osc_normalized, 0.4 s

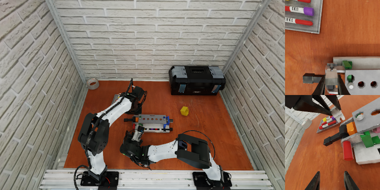R 238 154 71, 88 29 -38, 3 -83 -56, 38. L 369 131 109, 32 -2 -95, -2 -100 1, 19. Camera -118 80 895, 62 0 -78, 0 -100 1

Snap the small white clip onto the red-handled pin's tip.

[0.000, 0.000, 0.000, 0.000, 0.000, 0.000, 0.18, 0.001, -0.002, -0.019, 0.000, 0.000, 0.000, 1.00]
